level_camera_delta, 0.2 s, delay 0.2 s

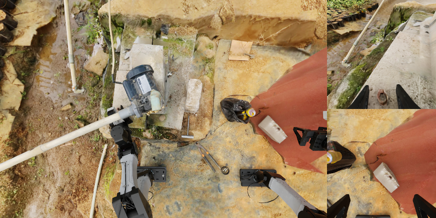R 558 643 -31, 0 89 45, 100 0 0, 95. L -251 829 65, -35 40 85, 92 -1 39, 42. Camera 945, -2 100 8, 100 2 0

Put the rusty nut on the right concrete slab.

R500500500 L502508501497501499488
